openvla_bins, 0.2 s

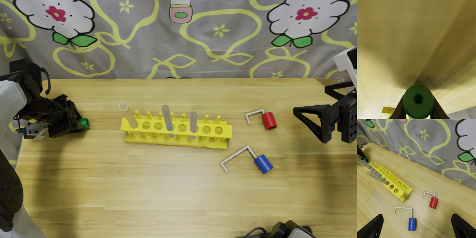R 262 -34 494, -52 -28 81, 81 -46 37, 94. L -282 16 741, 32 29 90, -31 -87 38, 32. Camera 712, 0 -39 -92

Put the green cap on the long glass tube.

128 128 128 128 128 128 255 132 119 115 137 117 148 0
